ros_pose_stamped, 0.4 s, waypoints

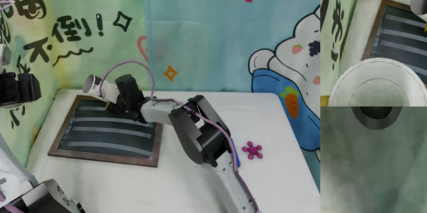R 474 227 91, 65 62 -45, 74 -37 57, 75. L 215 366 353, 57 14 -81, 27 -96 2, 78. Camera -118 -2 726, 65 5 -76, 7 -100 -1
right_pose: {position: {x: 0.4737, y: 0.2267, z: 0.0915}, orientation: {x: -0.637, y: -0.563, z: -0.526, w: 0.020}}
right_gripper: {position: 0.0749}
left_pose: {position: {x: 0.2153, y: 0.3661, z: 0.3531}, orientation: {x: -0.942, y: -0.134, z: -0.307, w: 0.033}}
left_gripper: {position: 0.0776}

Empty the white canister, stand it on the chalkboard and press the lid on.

right_pose: {position: {x: 0.4730, y: 0.1934, z: 0.0965}, orientation: {x: -0.615, y: -0.641, z: -0.445, w: -0.113}}
right_gripper: {position: 0.0335}
left_pose: {position: {x: 0.2152, y: 0.3660, z: 0.3529}, orientation: {x: -0.942, y: -0.134, z: -0.307, w: 0.033}}
left_gripper: {position: 0.0668}
